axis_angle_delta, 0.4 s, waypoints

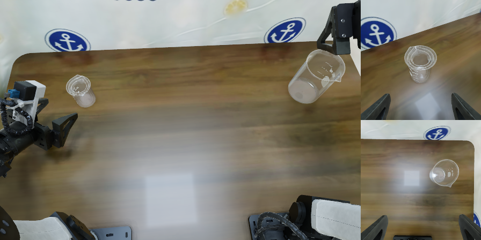R 271 -270 297, 44 0 -90, 2 -100 1, 94. L 298 292 70, 77 -48 -43, -52 -85 1, 82. Camera -5 45 608, 43 -6 -90, -8 -100 3

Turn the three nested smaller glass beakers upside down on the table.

left position: 4.3 -1.4 -1.3; rotation: 0.45 -0.47 0.76 3.2; gripper: 8.1
